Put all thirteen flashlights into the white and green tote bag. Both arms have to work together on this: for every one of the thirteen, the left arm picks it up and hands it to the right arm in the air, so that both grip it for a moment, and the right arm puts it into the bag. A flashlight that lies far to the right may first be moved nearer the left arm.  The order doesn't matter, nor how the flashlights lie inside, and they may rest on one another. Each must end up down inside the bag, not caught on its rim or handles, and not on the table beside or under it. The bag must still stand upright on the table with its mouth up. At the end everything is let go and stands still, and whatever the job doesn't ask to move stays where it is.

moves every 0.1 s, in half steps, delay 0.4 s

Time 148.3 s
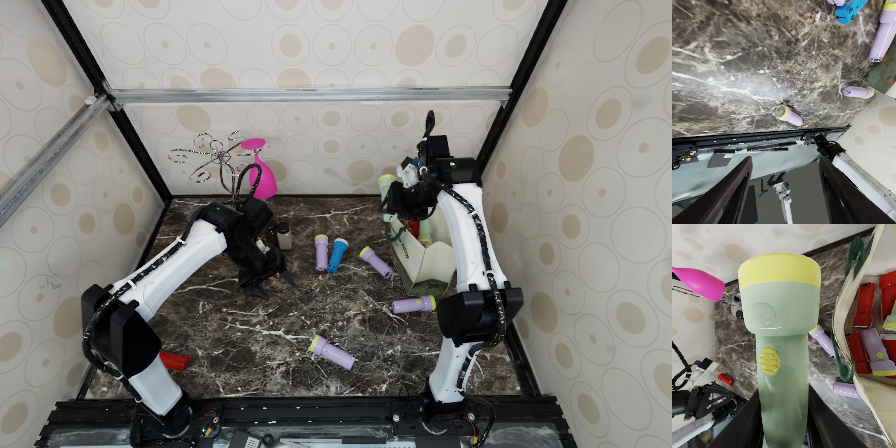C550 R534646384455582536588547503035 L467671341543588481586466538069

R558544524492508474490 L400532443491462539500
R558542526494508472490 L402532447495462538500
R558542528494508472490 L404532451497462538500
R558542526494508472490 L404534451497460538500
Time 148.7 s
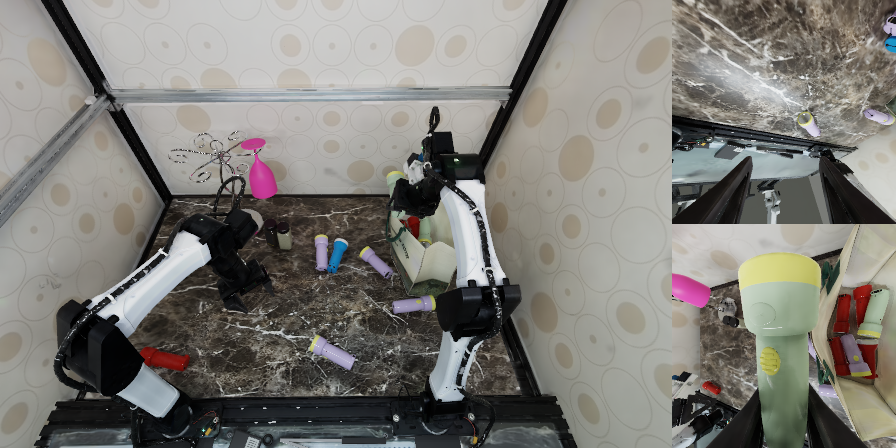C550 R540646387464585539592539502035 L454676335531593483583482554069

R560540528494508474490 L402534453499460536500
R560542526494508474490 L402534453500460536500
R560542528494510474490 L402534451500460536500
R558542528496510472490 L404534451502460536500
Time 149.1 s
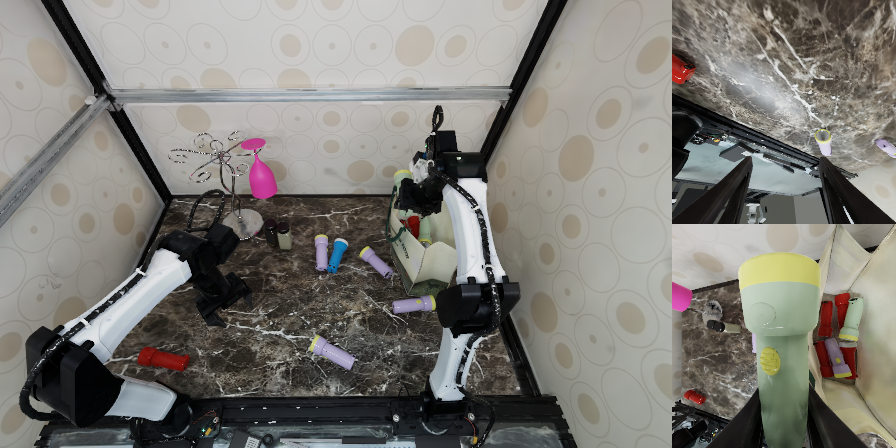C550 R545647389472587542595530500035 L441680329520597488573493568069

R558540532496510472490 L402534451502460534500
R560538534498508474490 L402534451502460534500
R550536531496508478490 L429526461500472526500
R550536529497508480490 L437524462500476526500
